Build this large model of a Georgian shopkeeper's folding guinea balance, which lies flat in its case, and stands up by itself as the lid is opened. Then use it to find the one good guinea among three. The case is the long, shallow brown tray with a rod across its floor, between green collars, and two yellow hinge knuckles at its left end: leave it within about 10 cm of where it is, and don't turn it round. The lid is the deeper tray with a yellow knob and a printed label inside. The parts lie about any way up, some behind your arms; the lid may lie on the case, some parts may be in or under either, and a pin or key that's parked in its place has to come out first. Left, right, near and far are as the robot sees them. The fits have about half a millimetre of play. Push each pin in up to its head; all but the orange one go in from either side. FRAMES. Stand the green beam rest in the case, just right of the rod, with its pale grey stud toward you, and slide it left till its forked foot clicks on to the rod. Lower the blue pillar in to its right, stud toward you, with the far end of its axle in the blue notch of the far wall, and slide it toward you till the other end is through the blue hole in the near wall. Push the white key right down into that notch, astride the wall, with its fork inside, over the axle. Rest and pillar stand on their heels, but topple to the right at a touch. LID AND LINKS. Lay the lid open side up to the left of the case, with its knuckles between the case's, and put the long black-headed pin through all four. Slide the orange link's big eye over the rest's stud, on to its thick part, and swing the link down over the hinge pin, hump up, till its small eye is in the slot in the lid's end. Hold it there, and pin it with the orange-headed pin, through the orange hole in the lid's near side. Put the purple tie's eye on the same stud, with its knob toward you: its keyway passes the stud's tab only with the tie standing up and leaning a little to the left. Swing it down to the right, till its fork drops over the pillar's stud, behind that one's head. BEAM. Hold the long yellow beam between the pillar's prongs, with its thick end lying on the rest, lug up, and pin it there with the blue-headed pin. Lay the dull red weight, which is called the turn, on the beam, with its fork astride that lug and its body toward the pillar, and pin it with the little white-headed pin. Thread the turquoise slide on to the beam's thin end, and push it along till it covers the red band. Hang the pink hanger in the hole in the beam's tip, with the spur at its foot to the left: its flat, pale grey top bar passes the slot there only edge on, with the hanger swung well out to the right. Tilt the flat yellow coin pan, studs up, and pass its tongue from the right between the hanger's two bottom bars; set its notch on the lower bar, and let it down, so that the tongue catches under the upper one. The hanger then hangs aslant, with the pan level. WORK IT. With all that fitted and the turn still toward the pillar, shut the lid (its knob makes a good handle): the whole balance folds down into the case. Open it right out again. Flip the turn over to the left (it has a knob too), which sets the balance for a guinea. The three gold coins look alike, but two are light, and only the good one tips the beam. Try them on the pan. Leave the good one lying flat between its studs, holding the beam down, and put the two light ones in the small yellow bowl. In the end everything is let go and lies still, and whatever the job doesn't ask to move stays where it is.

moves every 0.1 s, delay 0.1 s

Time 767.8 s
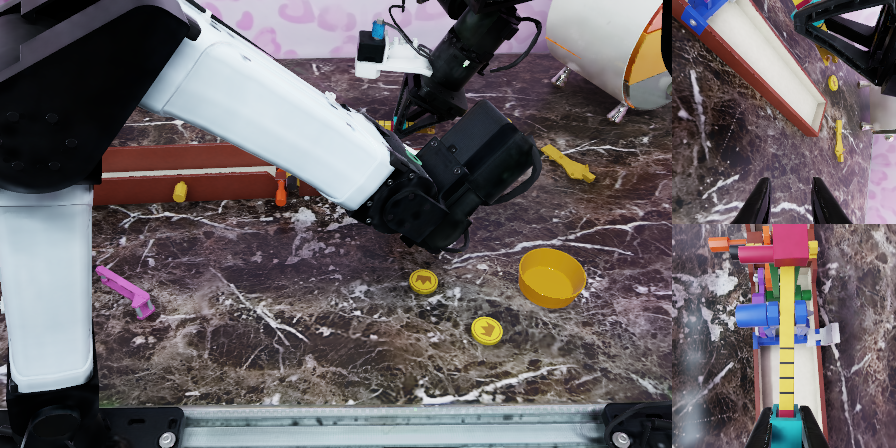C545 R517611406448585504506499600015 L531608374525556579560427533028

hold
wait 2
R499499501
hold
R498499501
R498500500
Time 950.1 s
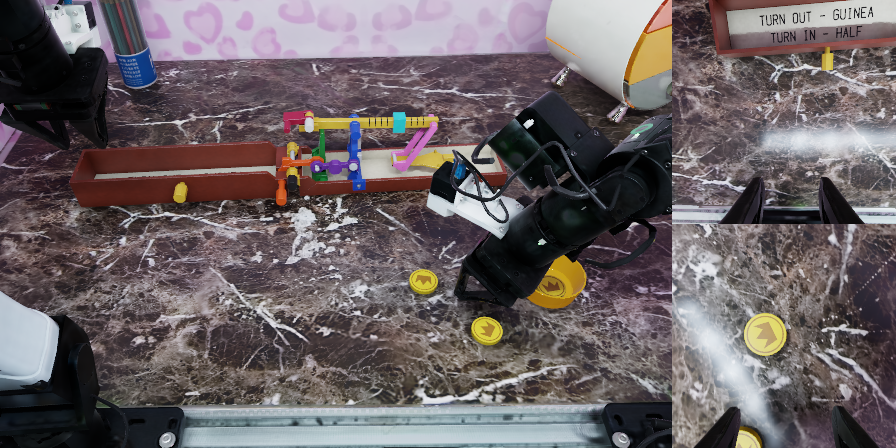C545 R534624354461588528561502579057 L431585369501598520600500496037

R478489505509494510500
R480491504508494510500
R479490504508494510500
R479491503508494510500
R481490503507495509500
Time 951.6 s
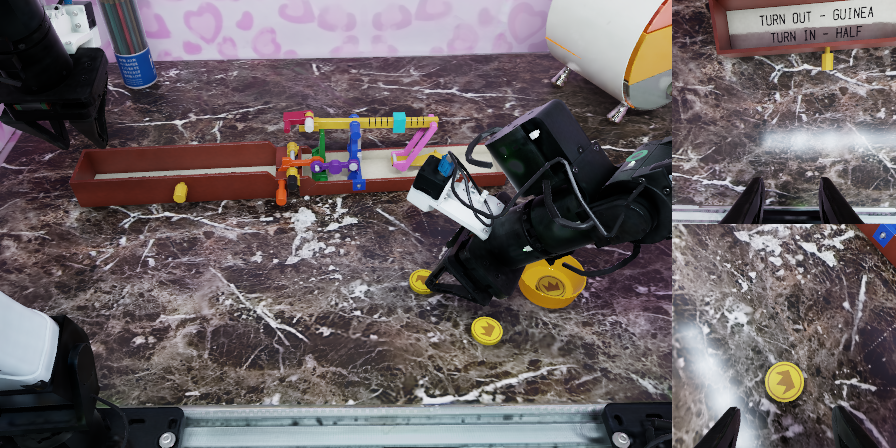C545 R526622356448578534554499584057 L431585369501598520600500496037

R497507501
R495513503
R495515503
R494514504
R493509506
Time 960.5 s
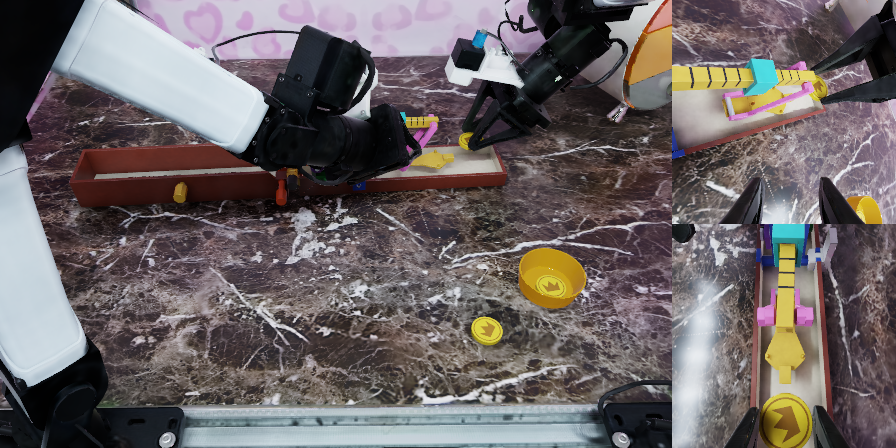C545 R542617408436577498499501600033 L519606387564557552576442470037

L501499501
hold
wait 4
R492503499
R483505498500499499500
R478507498
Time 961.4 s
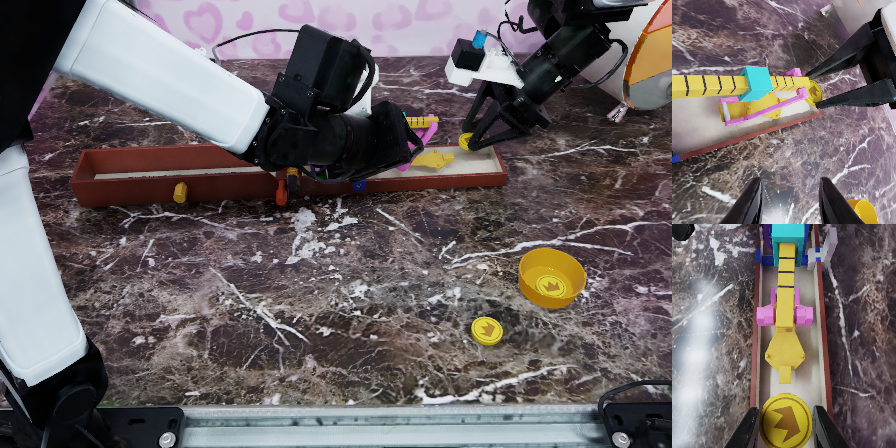C545 R541617408436577498499501600033 L519605387564556552575442470037

R474507499
R482505500
R488504502501501499500
R491504503
R490504503
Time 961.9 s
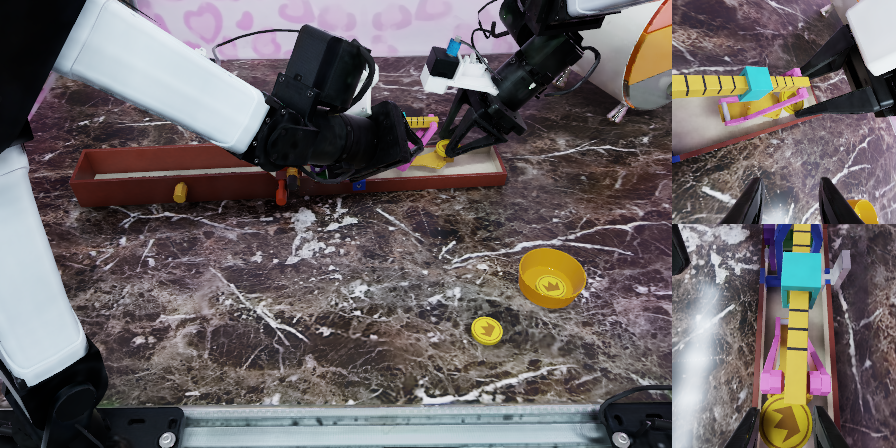C545 R534619407436577497497501600033 L519605387564556552575442470037

R488505501
R488505501
R490504501
R493503502
R493503502
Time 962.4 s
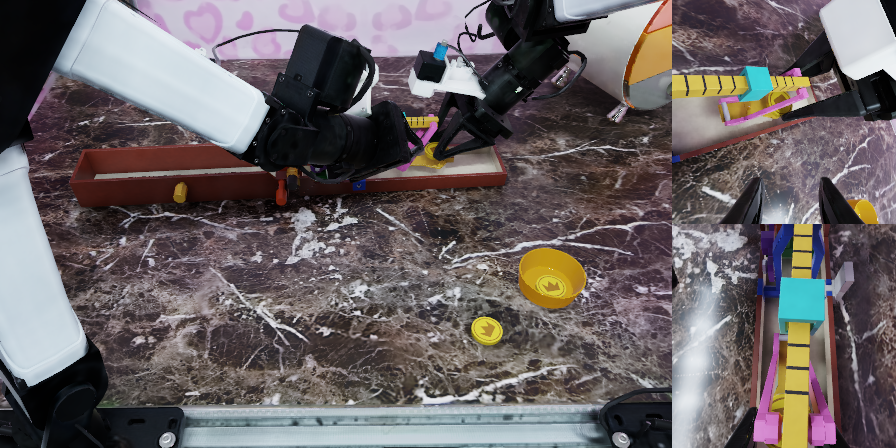C545 R530620407436577497497501600033 L519605387564556552575442470037

R492504502
R492504502
R494503502
R497502502
R499500503
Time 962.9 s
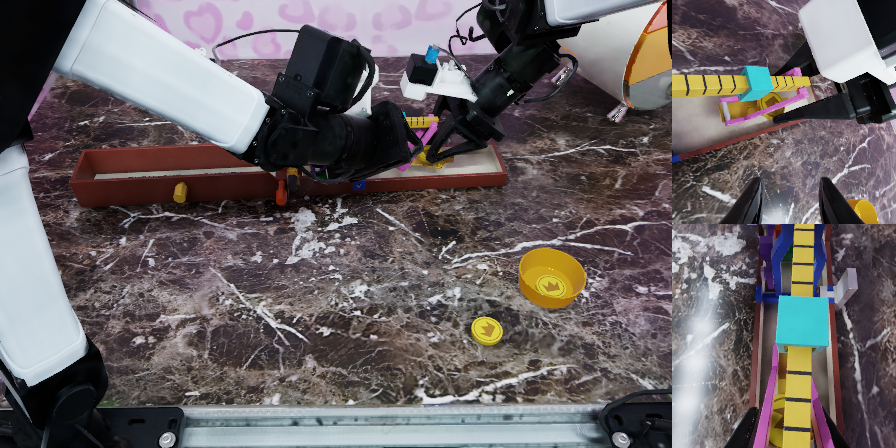C545 R528621407436577497497502600033 L519606387564556552575442470037

R499500502
R499500502
hold
hold
hold
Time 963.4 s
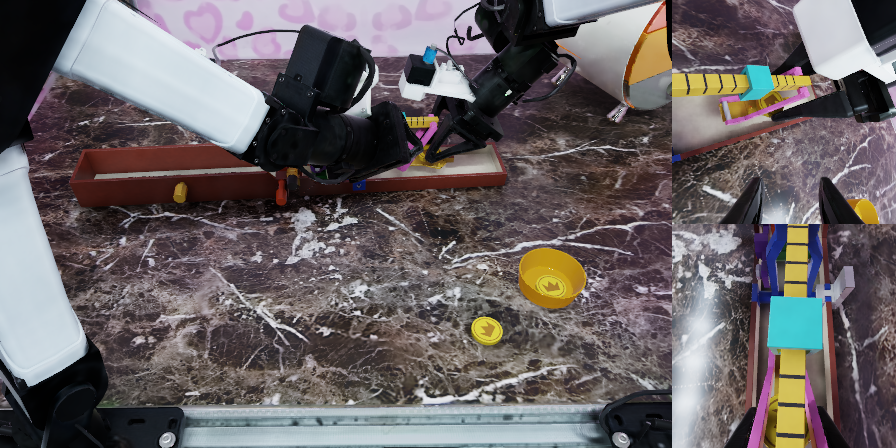C545 R528621407437578498498501600033 L519606387564556552576442470037

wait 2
R500500500
R499502500
R499503500
R500505500
R500506499
R500507499
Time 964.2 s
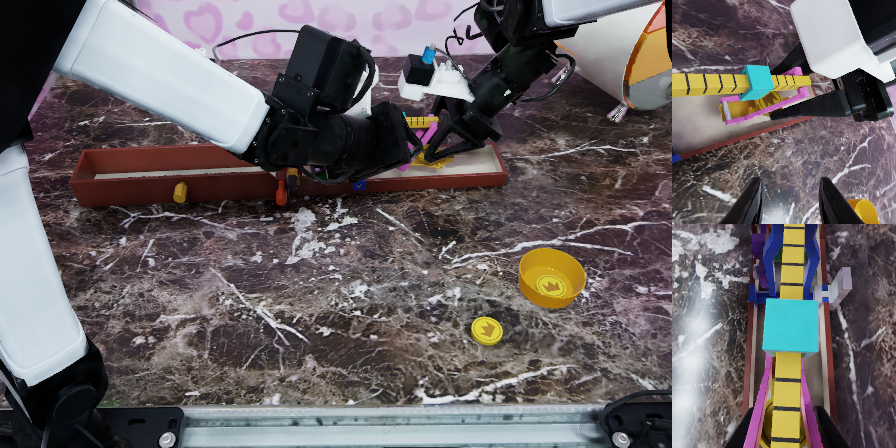C545 R527621408437578499498500600033 L519606387564556552576442470037

R500507499
R500506498
R500504498499500500514
R500504498499500500512
R500503499499500500508
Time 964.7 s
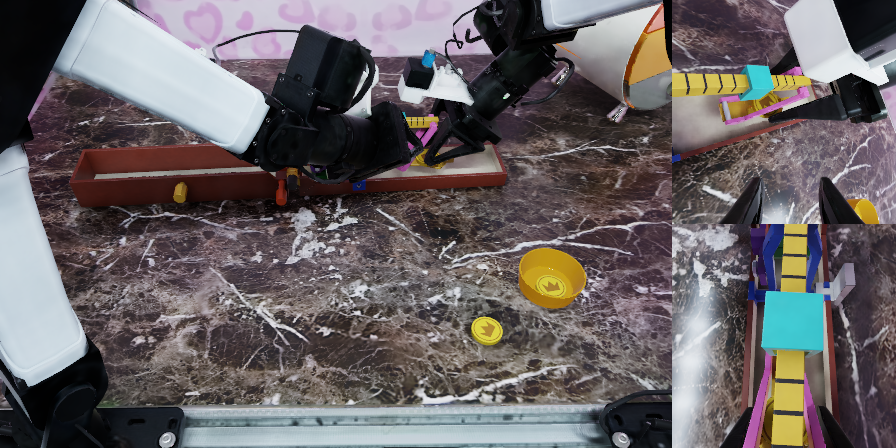C545 R527622408437578499498500600044 L519606387564556552575442470037

R501503499
R500503498
R500503498
R500502499
hold
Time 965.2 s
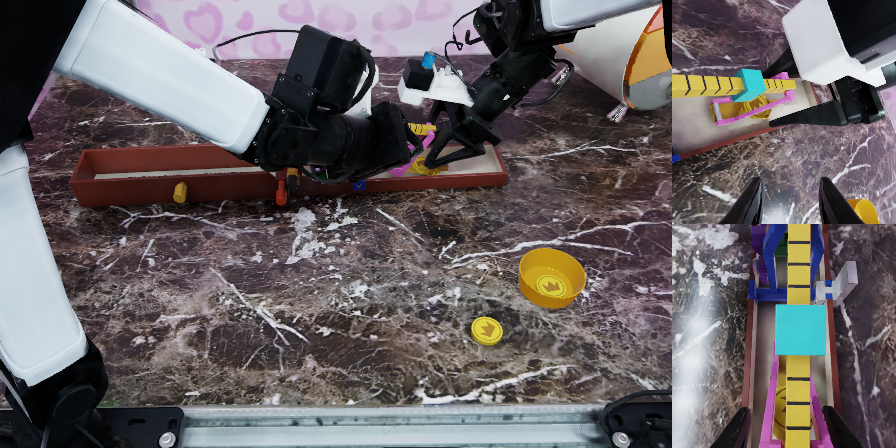C545 R527623407437578498498501600044 L519606387564556552575442470037

hold
hold
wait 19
R503498500 L485496497498499504500
R505497501 L471493495496498507500
R507496502 L458489492495498509500
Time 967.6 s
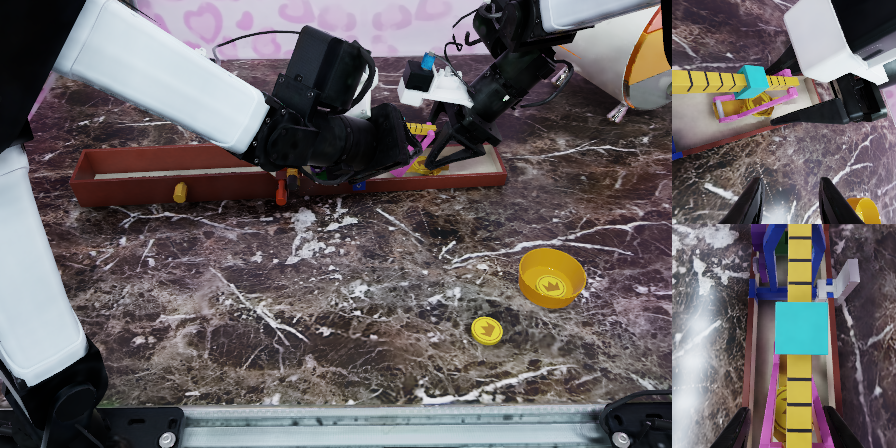C545 R528623407437578497498502600044 L517607386562560551577443472037

R506496502 L463486494497498507500
R508495501 L460490491496499509500
R511495501 L459496487493500511500
R513493502 L452496485491500512500
R510493502 L463494488494500509500
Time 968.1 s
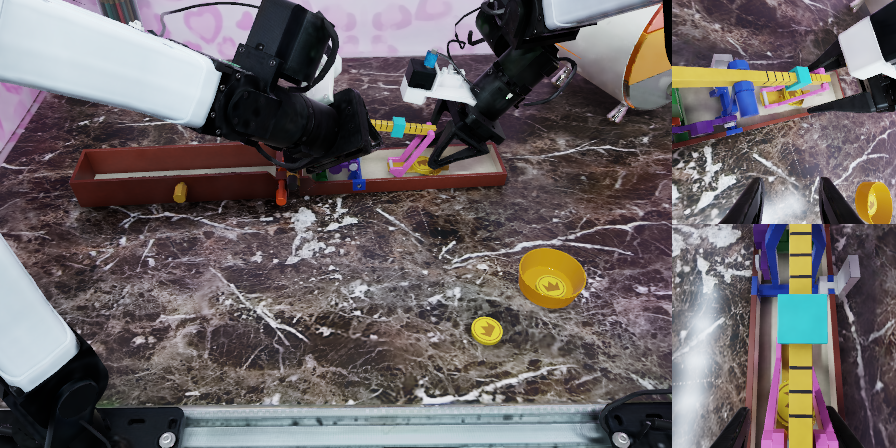C545 R529623407438578497498503600044 L502602385553568550584450478037

R510491502 L465492487494500509500
R511489501503499501500 L464490486494501509500
R513487502503499501500 L456486487493500510500
R512487502503499501500 L467483491496500507500
R514484502503499502500 L467484489496501508500
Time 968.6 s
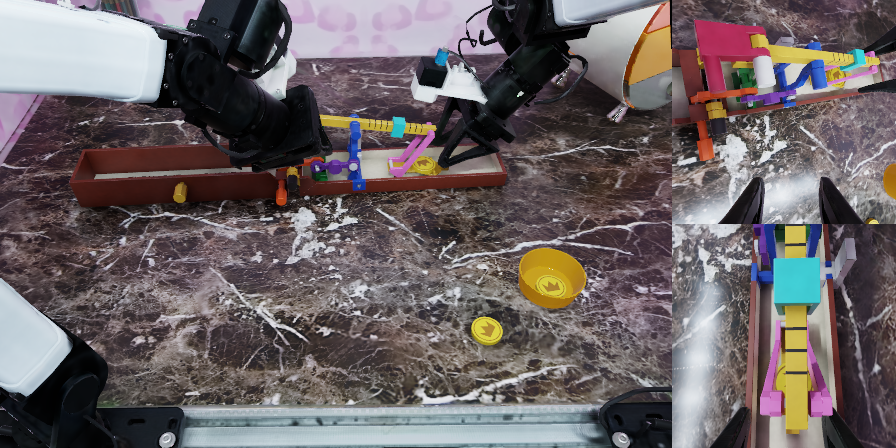C545 R533623407438578496499504600044 L488600382544578546590459484037

R515482502504499502500 L464487486494501509500
R518480501504499502500 L455486486493500510500
R515481501504499501500 L466486489496500507500
R514479498504499500500 L467486487496501508500
R514478494504499499500 L464487484494501509500
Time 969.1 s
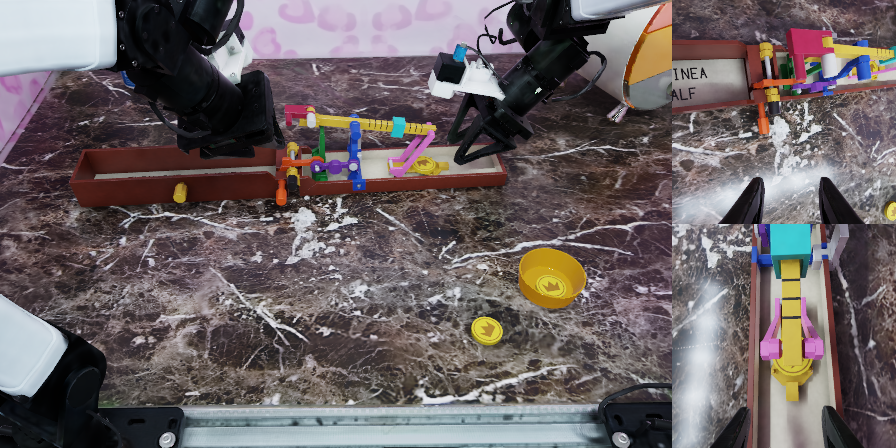C545 R538621407438578496500505600044 L476597379535585540594468488037

R517477492504500498500 L456484485493500510500
R515481493504500498500 L466485488496500508500
R511489481502502495506 L466487485495501508500
R505497469500504491506 L463488483494501509500
R504501462499507488500 L453485484493499511500
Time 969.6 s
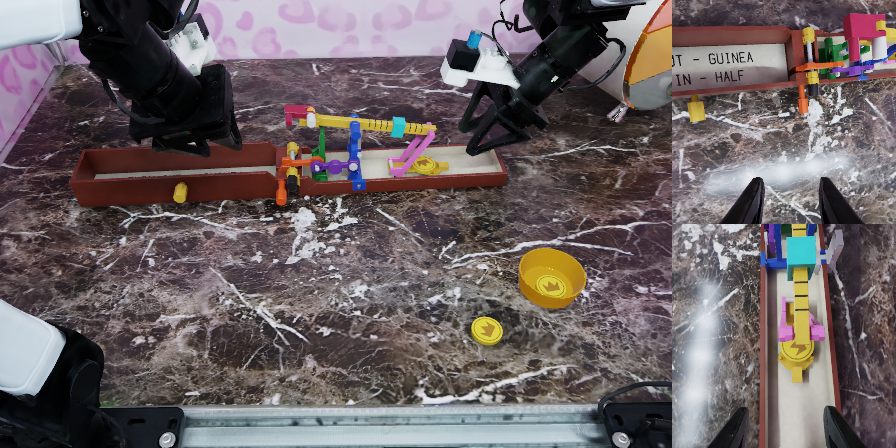C545 R542617402439579497502506600050 L462594376525591534597477492037

R501497476502506490500 L466485486496500509500
R501496481503507490500 L466486484495501509500
R504499481503509489500 L462488482494501510500
R505502473501510487500 L453485483493500511500
R504500481502507490500 L465488485495501509500
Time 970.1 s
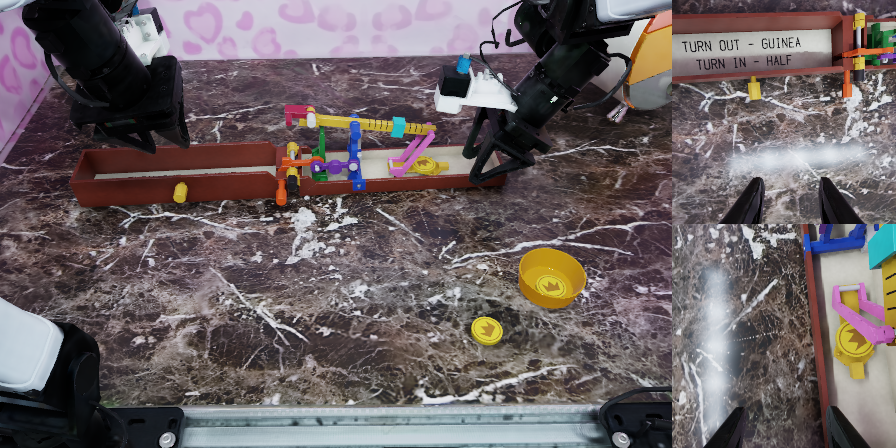C545 R540618389449586497508509599050 L447590374514595529599486496037

R504499483503508490508 L466489483494501509500
R506501481503509489508 L463490482492501510500
R505503472502510487505 L455487482491499512500
R504499481503508490500 L466490485493500510500
R505500479503510489500 L481495487494502506500
